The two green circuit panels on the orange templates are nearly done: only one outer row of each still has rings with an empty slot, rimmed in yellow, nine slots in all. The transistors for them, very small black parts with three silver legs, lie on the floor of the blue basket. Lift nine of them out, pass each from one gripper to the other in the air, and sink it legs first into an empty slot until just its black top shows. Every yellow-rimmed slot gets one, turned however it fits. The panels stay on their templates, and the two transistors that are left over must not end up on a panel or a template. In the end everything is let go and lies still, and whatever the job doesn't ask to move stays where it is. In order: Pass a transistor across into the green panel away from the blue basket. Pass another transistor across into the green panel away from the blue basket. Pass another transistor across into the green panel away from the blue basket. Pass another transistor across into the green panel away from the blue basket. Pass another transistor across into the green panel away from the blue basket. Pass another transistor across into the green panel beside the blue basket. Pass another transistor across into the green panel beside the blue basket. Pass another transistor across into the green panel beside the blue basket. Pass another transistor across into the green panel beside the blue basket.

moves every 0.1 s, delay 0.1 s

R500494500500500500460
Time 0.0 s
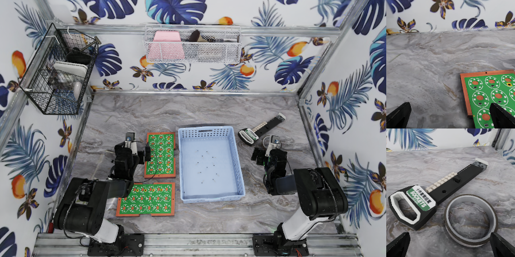C556 R588733381514543589599500484094 L442723380503539592600504495094

R500488500500500500460
R497475499496501502460
R493462499493502505460
R482455493487504508465
R470461484480505511484
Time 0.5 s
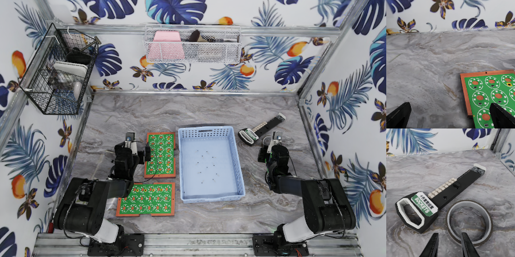C556 R586720382513544589599504484015 L442723380503539592600504495094

R464483473474506510500
R467501466471508509500
R476512464472509506500
R477511465474510505500
R475504468478510505500
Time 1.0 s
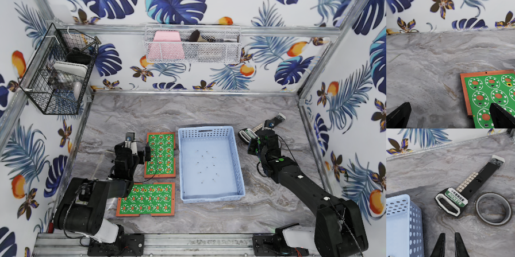C556 R569712375507566575597512480012 L442723380503539592600504495094

R474500472481510505500
R474504472481511505500
R473507472480511504500
R475507473481511503500
R473507473482511503500
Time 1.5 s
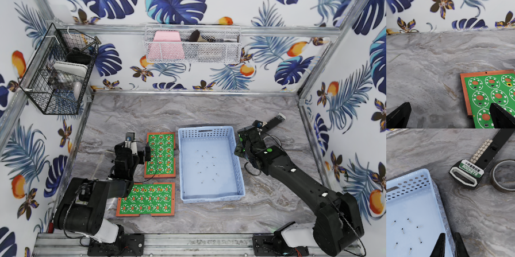C556 R553711367504581559595516472012 L442723380503539592600504495094

R473507472482511503500
R474507474483511503500
R472509474482510503500
R470511472481510503500
R471512473481509503500
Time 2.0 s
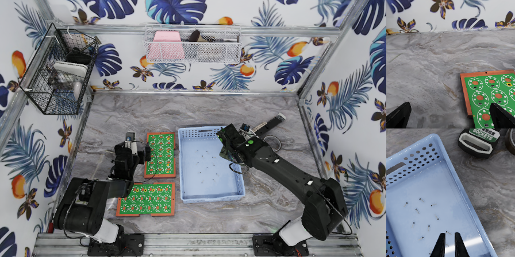C556 R539713360504590543591515460012 L442723380503539592600504495094

R470514472481510503500
R471516472481510502500
R472516473482509502500
R472521473481509502500
R474524473480509502500
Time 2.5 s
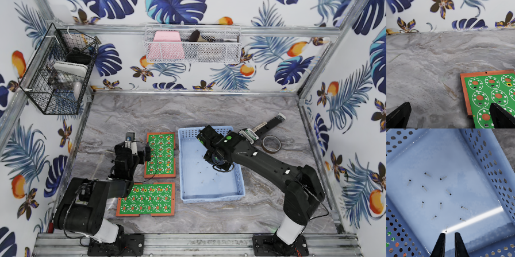C556 R524719353501597524586512450012 L442723380503539592600504495094

R476524475481509501500
R482526478483508500500
R488525482486506500500
R493523485489505499500
R495517488492504499500
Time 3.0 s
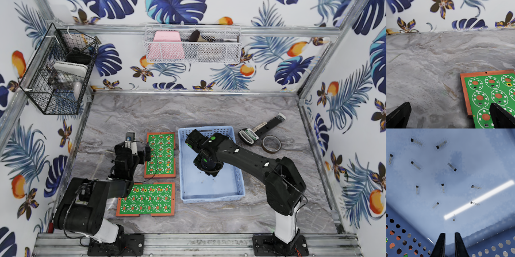C556 R517728348499600508582505443012 L442723380503539592600504495094

R497516491494503499500
R499516492496501499500
R502517493496501498500
R504518492496500497500
R504514493497500497500
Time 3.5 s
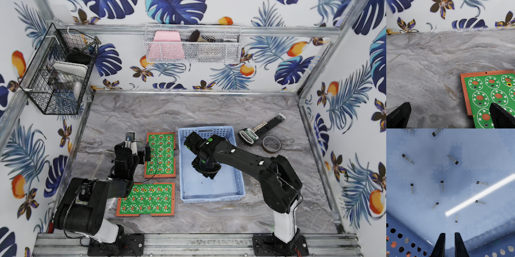C556 R514733347497600505580505440012 L442723380503539592600504495094

R504514493497500496500
R505514493497500496500
R505514493497500496500
R506513492497500496500
R506512492497500496500
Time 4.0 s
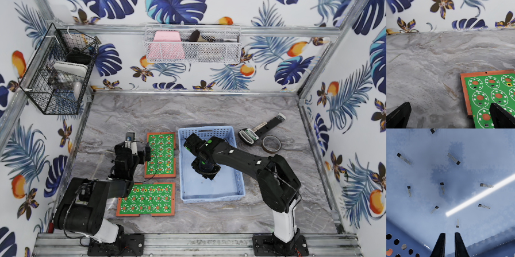C556 R514735347497600505580506440012 L442723380503539592600504495094

R506510492497500496500
R506509492496500496500
R506508492496500496500
R506508492496500496500
R506508492496500496500
R506507492497500496500
R506507492497500496500
R506508492496500496500
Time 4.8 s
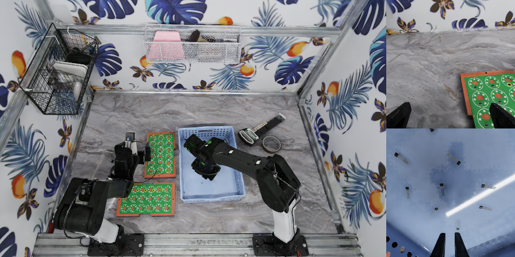C556 R514736347496600505580506440012 L442723380503539592600504495094

R506507492496500496500
R506507492496500496500
R506507492496500495500
R507507492497500495500
R507507492497500496500
R506506492497500496500
R506506492497500496500
R506505492497500496500
R506505492497500496500
R506505492497500496500
R506505492497500496500
R506505492497500496500
R506505493497500496500
R506505493497500496500
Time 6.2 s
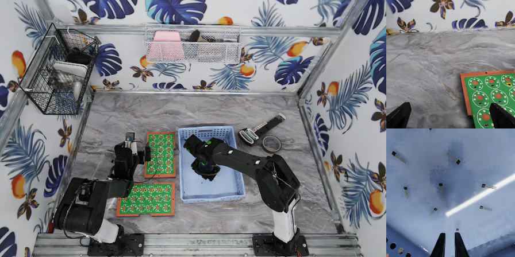C556 R514737346497600504580505440012 L442723380503539592600504495094

R506504495497500497500
R505503496498500497500
R504502497
R504502497
R504502498
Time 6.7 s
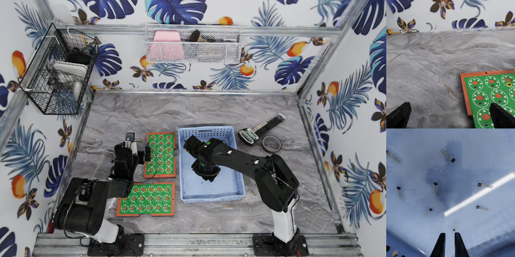C556 R515738346499600503580503440012 L442723380503539592600504495094

R503501498
R503501498
R502507497498500498500
R500517495496500498500
R498522494495500498500
R498518495496500499500
R498509497
R498502499
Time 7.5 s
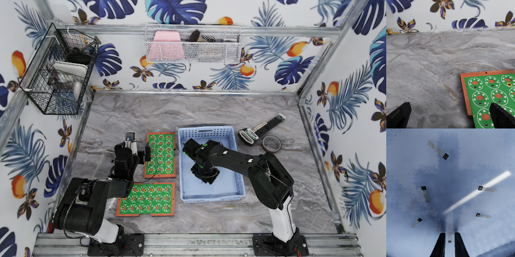C556 R515743344502600499580498440012 L442723380503539592600504495094

R498500500
hold
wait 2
R499502499
R499504499499500500500
R500504499
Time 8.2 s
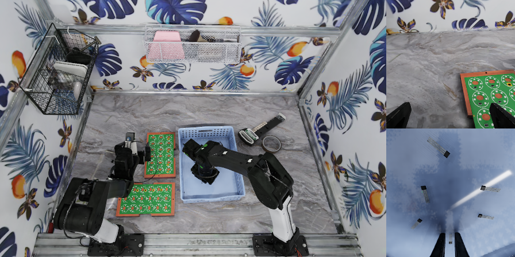C556 R515744344501600498580498440012 L442723380503539592600504495094

R500504499
R500505499498500499500
R501505499
R501504499
R500502500
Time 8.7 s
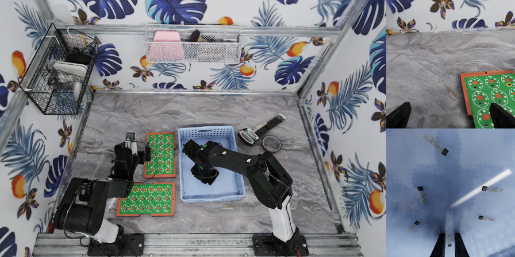C556 R515745343501600497580498440012 L442723380503539592600504495094

R500502500
R500502500
R500502500
R500502500
R500502500
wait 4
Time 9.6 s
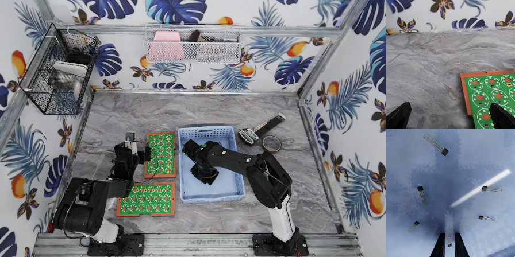C556 R515745343502600497580497440012 L442723380503539592600504495094

hold
R500501500500500500495
R500500499500500500495
R500500500500500500495
R499500501501500501495
R498500502
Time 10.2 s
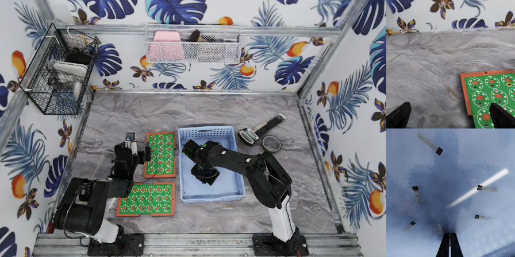C556 R516745343503600496580495440002 L442723380503539592600504495094

R497500502
R497500502
R497500502
R498500502501500501506
R497500502
R498500502
R498500502
R497500502
R498500502
R498500502
R498500502
R497500502
R498500502
R498500502
R498500502
R498491502 L502495498500500500460
R498481502 L504489497500500500460
R497472502500497505500 L510480491498499496460
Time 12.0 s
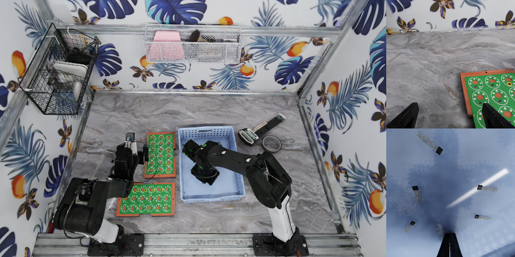C556 R515744343502600496580496440002 L442723380503540592600504495055

R498464501499493508500 L517471487496497492461
R496460502497488512500 L522469483493496488470
R492453505497484516500 L523472482490494487489
R488449510498482520500 L521481479487492487500
R487450509499481521500 L520488476485491487500
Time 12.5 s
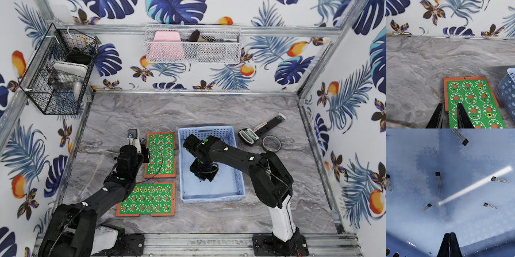C556 R512739344493599490586501449002 L452710375509541591600493494017

R486452506499480522500 L519489474484490487500
R485453505500479522500 L518487474485489487500
R483452506501479523500 L518484475486489488500
R483453506502479524500 L518483474487488488500
R483455506502480524500 L517483474487488489500
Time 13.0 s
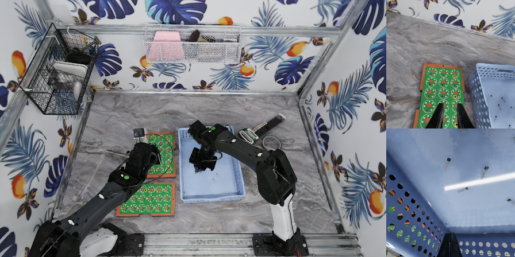C556 R505726349469594484592525470002 L466702365513554583597474502017

R483459505502480524500 L517483474487487489500
R482461506502481524500 L516482475488487489500
R481464506503481524500 L516483475488486489500
R482467506503482524500 L517486475487486490500
R482466505504482525500 L517487476487486491500
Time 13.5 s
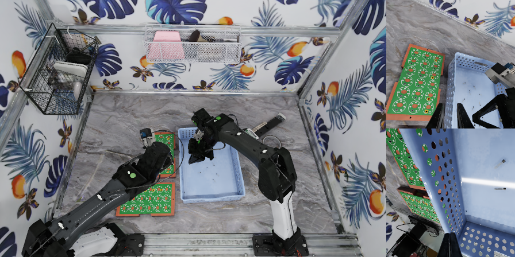C556 R498715353450583477586549489002 L478694356516562576591460513017

R487471503503487519500 L507493483490488495500
R488471503504488518500 L505494485492489496500
R489472503504489517500 L505495487493490498500
R489472504504490517500 L510492487494491498500
R493476503504493514500 L506492492497492498500
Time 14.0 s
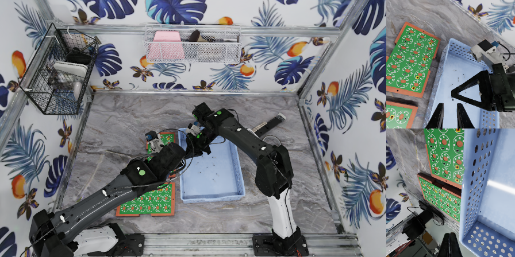C556 R493710355438573472576565502002 L487690349516569570585455525017

R493477502504493514500 L499498498498493500500
R493477503504493515500 L496502503500494502500
R492476505505493516500 L497502505501496502500
R492476507506493516500 L498501506501497502500
R493478505506495513500 L498498506502497501500
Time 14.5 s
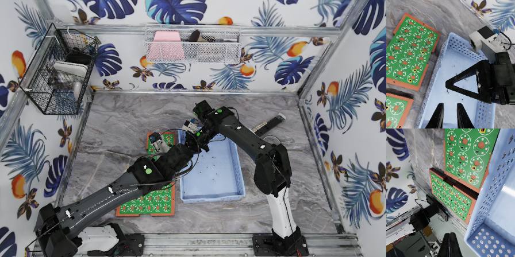C556 R491707355432566468567573507002 L488691349515571568584454529017

R493477505506495513500 L498500507502497501500
R493477505506495514500 L499501508502497501500
R494478505506495513500 L498501508502497501500
R495479506505497511500 L497502508502497502500
R496480506505498509500 L496502508502497502500
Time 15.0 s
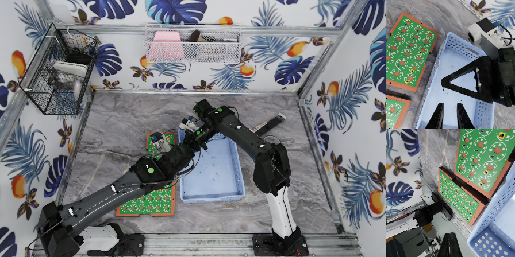C556 R489705356428560467560579512002 L489692350515571569584454529017

R497481505505498508500 L495502507501497502500
R498482505504498507500 L494502506501498502500
R498483504504499506500 L494501504501498502500
R499484503503499505500 L494501503501498502500
R500485502503499505500 L495501502501499503500
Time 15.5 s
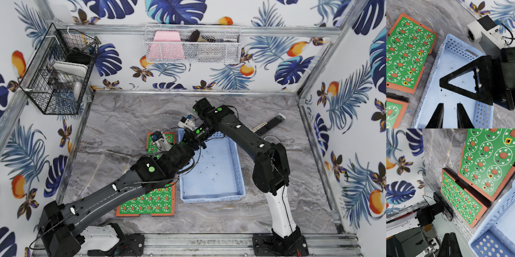C556 R488704357427559467558580513002 L489692351515570569583453530017

R500485502503499505500 L494502502501499503500
R500485502503499505500 L494502502501499503500
R500485502503499505500 L494502502501499503500
R500485502503499505500 L494501502501498503500
R500486502503499504500 L494501502501498503500
R500487502503500504500 L495501502501498503500
R500490500502500502500 L495501502501498503500
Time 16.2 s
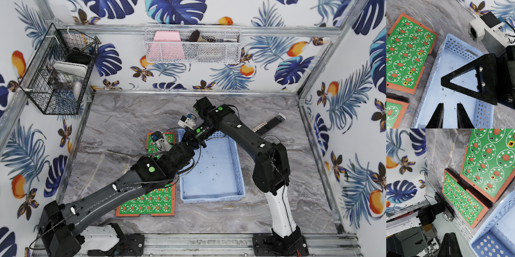C556 R488702357425558467556581515002 L489692351515570569583453530017

R501493499 L495501502501498503500
R501493499 L495501502
R501493499 L495501502501498503500
R501493499 L495501502
R501493499 L496501501
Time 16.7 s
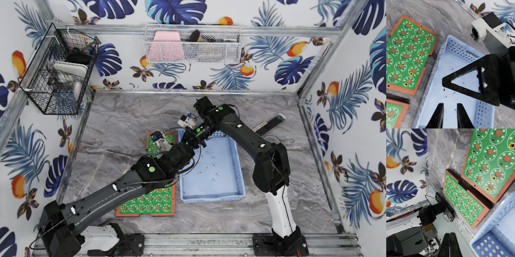C556 R488702358425558467556581515002 L489692351513570570583454530017

R501493499 L497501500
R501493499 L498501500
R501493499 L498501500
R501493499 L498501500
R501494499
R501494499
R501494499
R501494499
R501494499483513494500 L499502501500500500500
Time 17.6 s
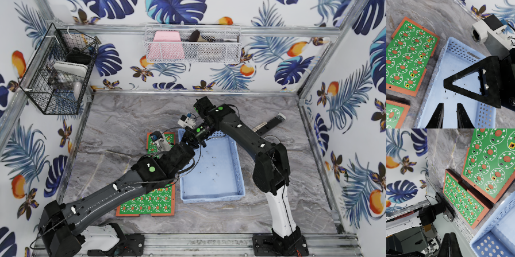C556 R488702358425557467556582515002 L488692352512570570584455530017

R501494499466526486500 L499504502
R500497499454534481500 L500506503501500498500
R500500500449537479500 L501507504502499496500
R500502500455532481500 L502505505503499495500
R500502500469522487500 L504501505503499495500
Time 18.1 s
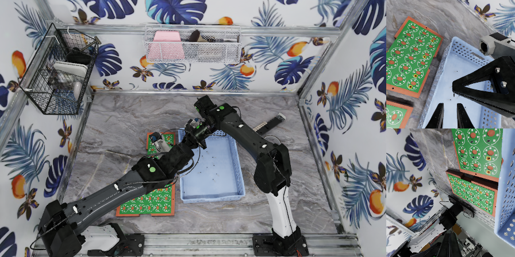C556 R487699357424557468565565461002 L487696352511570570584456532017

R500502500481513492500 L504498505504500494500
R500502500489507495500 L504496504503500494500
R500502500494504497500 L503496503503500495500
R500502500496503498500 L504493502502500496500
R500502500497502498500 L504493501502501496500
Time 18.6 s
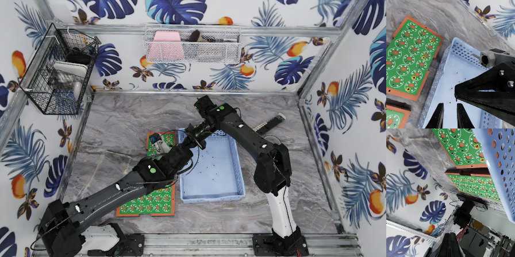C556 R487699357424557467564555446002 L487697354511569571583454532017

R500502500497502498500 L503493500502501496500
R500502500 L503494500502501496500
R500502500 L503494500502501497500
R500502500 L503494500501501497500
R500502500 L503494500501500497500
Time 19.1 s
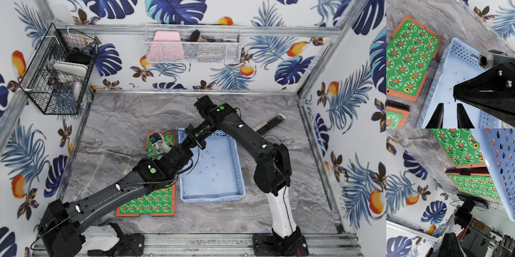C556 R487699357424557467564554445002 L487697354512569572583453531017

R500502500 L503493500501500497500
R500502500 L503493500501500496500
R500502500 L503494500501500497500
R500502500 L503494500501501497500
L503493500501500497500
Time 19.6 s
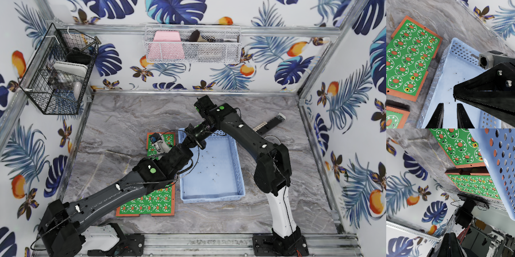C556 R487699357424557467564553444002 L487697354512569572583453531017

L503494500501500497500
L503494500501500497500
L503493500501500497500
L503493500501500497500
L503493500501500497500
L503493500501500496500
L503493500501500497500
L503494500501500497500
L503494500501500497500
L503494500501500497500
L503494500501500497500
R500502500 L503496503503500496500
R500502501 L504500508504499494500
R500502501 L504502511505498494500
R500502501 L502504508504498496500
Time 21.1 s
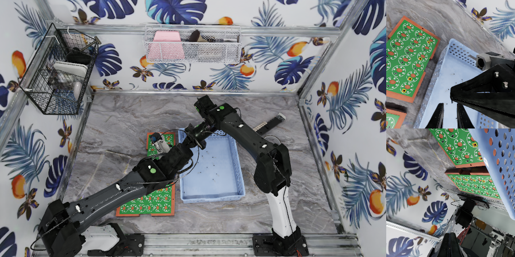C556 R487699357424557467564553444002 L488697355513567573581450531017

R500502500 L503502505503499497500
R500503500 L502501503
R500503500 L501502502
R500503500 L500503501
R501503500 L499504501
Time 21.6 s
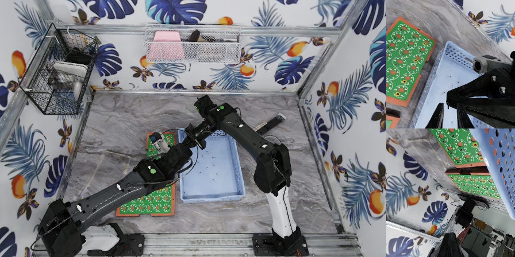C556 R487698357424557467564553444002 L489697356514565575580447530017

R501503500 L499504501
R500503500 L499504501
R500503500 L499504501
R500503500 L499504501
R500502500 L499504501
R500503500 L499504501
R500502500 L499503501
hold
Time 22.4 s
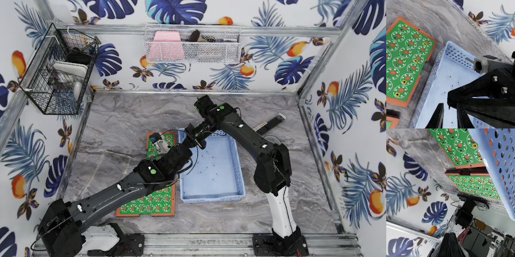C556 R487699358425557468564553444002 L489698356514564575579447530017

hold
hold
hold
hold
R500500499
R500499499
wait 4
L501500501
L501501501501500499500
hold
hold
hold
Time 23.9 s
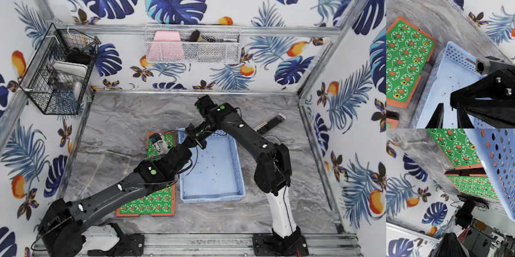C556 R488699358425558468564552443002 L488699357514564576579447530017

L501498501
L501498500
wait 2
L501498501
L503497502501500498500
L503497502
L502498501
L502498501
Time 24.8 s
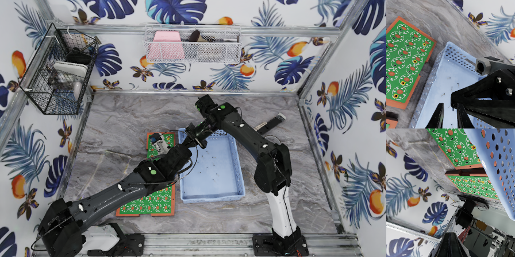C556 R488699358425557468564552443002 L489698357514564576579446530017

L502498501
L502498501
L502498501
L502498501
L502498501
L502498501
L502498501
L502498501
L502498501
L502498501
L501499501
L501499501
L501499500
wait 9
L501499500500500500495
L501499501500500499495
L501500500500500500494
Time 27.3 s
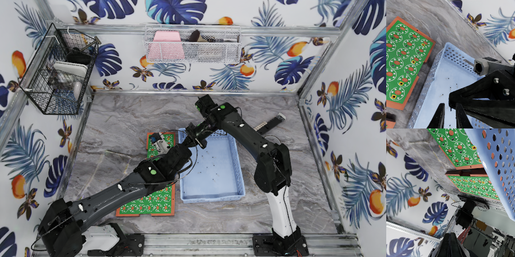C556 R488699358424557468563553443002 L489698358515562577578445530012

L500501500500500500495
L499502499499500501495
L499502499499500501495
hold
hold
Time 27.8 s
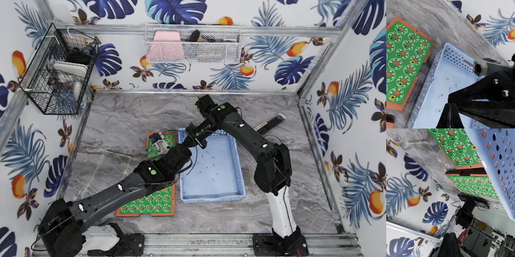C556 R488699358424557468563552443002 L489698358515562577578444530002

hold
R500500500500500500528
R500500500500500500528 L500501499499501500506
R500500501500500500517
R502501504 L499503498
R505502508502502499500 L497503498498500502500
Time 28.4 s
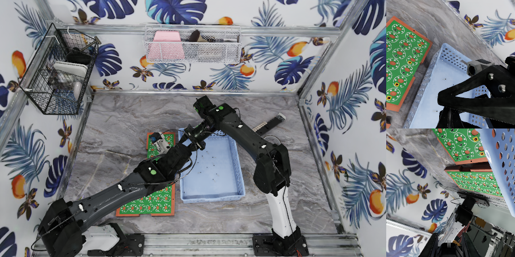C556 R486698356424555465564552444029 L490697358517561577576442529002

R506503510502503498500 L497504497498500503500
R506504510502503498500 L497504497498500503500
R506504510502503498500 L497504497498500503500
R506504510502503498500 L497504497498500503500
R506504510502503498500 L496504497498500503500
R506504510502503498500 L497504498498500503500
R506504509502503498500 L497503498498500503500
R504504508502502498500 L497503498
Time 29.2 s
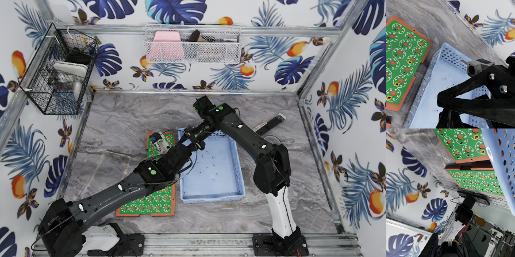C556 R486698356424555465564552444029 L490697358516561577577443529002

R504504507502502498500 L497503498
R504504507502502498500 L498502498
R504504507502502498500 L498502499
R504504507502502498500 L498502499
R504504507502502498500 L498502499
R503503506 L498502499
